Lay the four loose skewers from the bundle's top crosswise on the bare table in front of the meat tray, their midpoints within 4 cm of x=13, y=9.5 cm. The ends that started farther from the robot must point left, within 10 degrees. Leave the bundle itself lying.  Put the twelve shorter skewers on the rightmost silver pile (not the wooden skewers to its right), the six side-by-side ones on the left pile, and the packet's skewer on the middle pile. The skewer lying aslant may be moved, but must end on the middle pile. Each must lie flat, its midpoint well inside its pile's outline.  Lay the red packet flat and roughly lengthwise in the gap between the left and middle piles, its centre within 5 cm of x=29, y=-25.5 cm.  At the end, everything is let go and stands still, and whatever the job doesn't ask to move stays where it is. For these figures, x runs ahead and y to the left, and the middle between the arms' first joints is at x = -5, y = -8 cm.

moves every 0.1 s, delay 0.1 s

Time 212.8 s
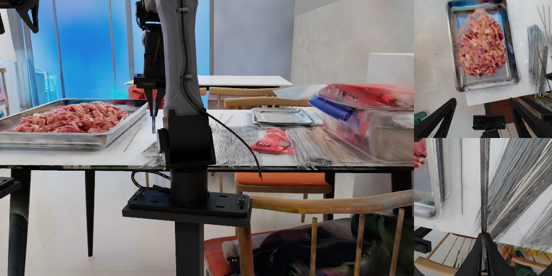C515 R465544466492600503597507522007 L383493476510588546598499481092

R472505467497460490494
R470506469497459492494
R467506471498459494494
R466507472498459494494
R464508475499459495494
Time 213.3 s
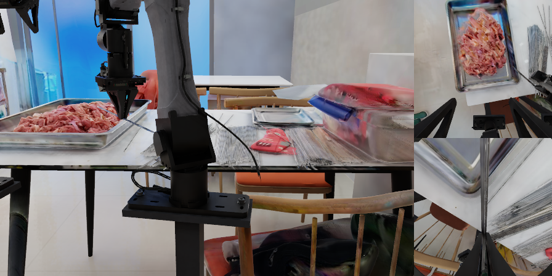C515 R446543453497600501570502571007 L383493476510588546598499481092

R462509477499459495494
R460514484499460495494
R458522488498462494494
R453536495497470493494
R447545502498478494494
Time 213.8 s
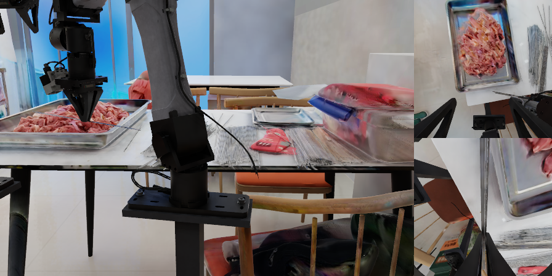C515 R428544446497600501533500594007 L383493476510588546598499481092

R449547507499485495494
R454545510500489496494
R466539511500493497494
R475536511501495497494
R484534508500496497494
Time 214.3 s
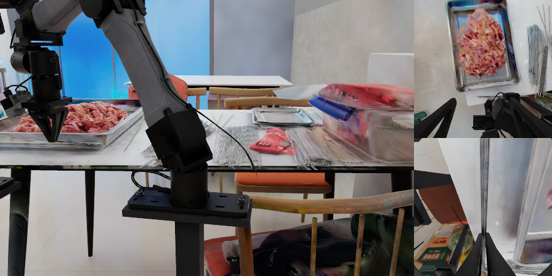C515 R409556446499600499517501599007 L383493476510588546598499481092

R489533506500497497494
R493528505500498497494
R497523504500498497494
R499519504500498497514
R500519504500498497511
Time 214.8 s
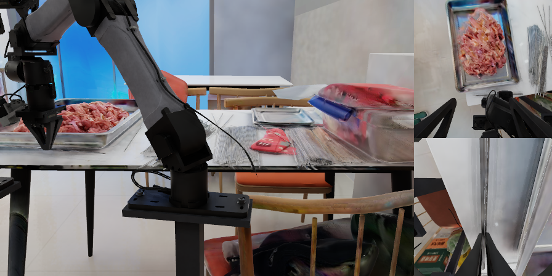C515 R405560447499600499516501599009 L383493476510588546598499481092

R500519503500498497508
R500519503500498497500
R501517502500498497500
R501511501
R501505500
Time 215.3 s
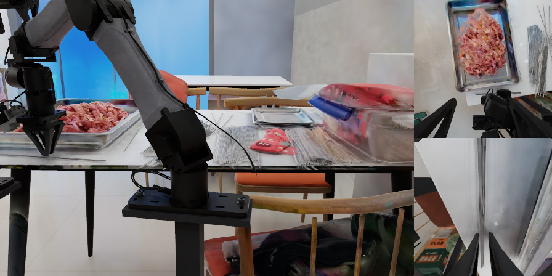C515 R405565448501600499515501599018 L383493476510588546598499481092

R501501500
hold
R502501498
R502501498
R502501498
R502501498
R502501499
R502501499
R502501498
R502501498
R502501499
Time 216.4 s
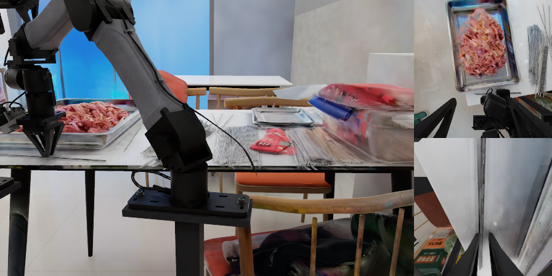C515 R405565448501600500514500599018 L383493476510588546598499481092

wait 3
R500490500
R500480500
R508467499500502500500
R514454498500503500500
R535449497500507501500
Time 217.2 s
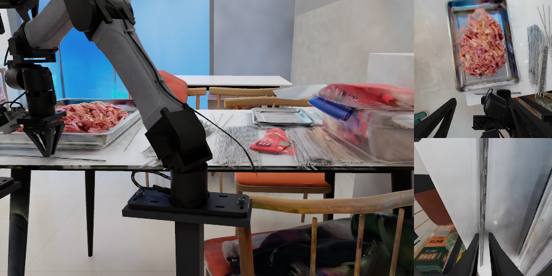C515 R406564447503600498514501599018 L383493476510588546598499481092

R551445497502510502500
R570452505502519502500
R579462514501527501500
R581474524500534501500
R580481527500538500500
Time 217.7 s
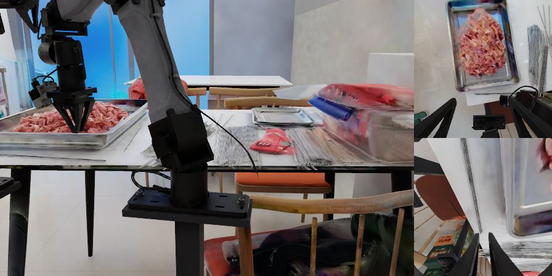C515 R428549449501600499531500595018 L383493476510588546598499481092

R579484527500540500500
R577484526500540501500
R577486524501532501500
R577489521502525502500
R576492519503518502500
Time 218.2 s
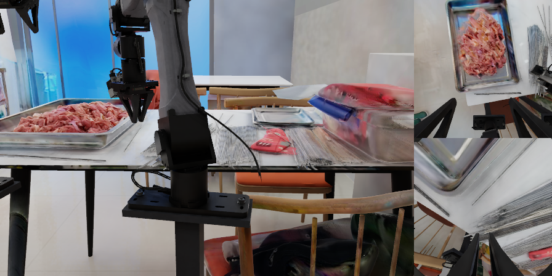C515 R461547463501600498572500569018 L383493476510588546598499481092

R574493520504513502500
R572493524506510503500
R572494526506508503500
R572496528506507502500
R572498532506507502500
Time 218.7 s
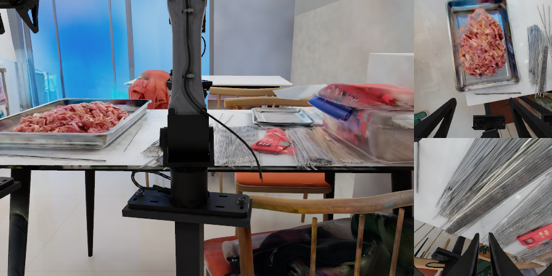C515 R493547469500600499587500550018 L383493476510588546598499481092

R572500534507507503500
R572500534507507503500
R572499534507508503500
R572498534507508503500
R569499530505508504500
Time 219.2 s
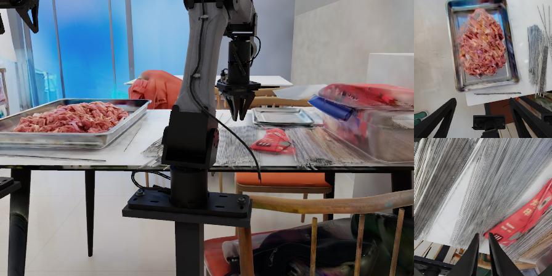C515 R528550482501600505594498534018 L383493476510588546598499481092

R566500524504508504500
R551506516502506505500
R536512510501504505500
R515516504500501505500
R504517502500500505500
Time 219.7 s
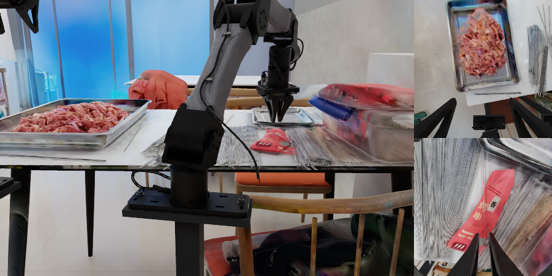C515 R550553489501600508597497524018 L383493476510588546598499481092

R498510503501499504500
R498506503502499503500
R498506503502500503500
R499505503502500503500
R499503504502500503500
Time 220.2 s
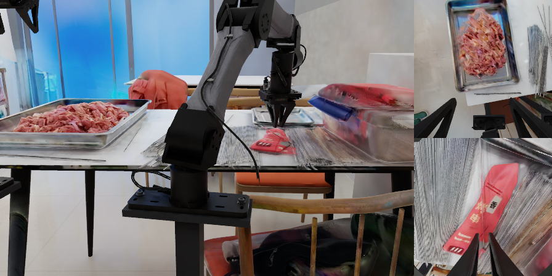C515 R551556489499600507597499524018 L383493476510588546598499481092

R499502504502500503500
R499502504
R500502503
R501500503
R501498503
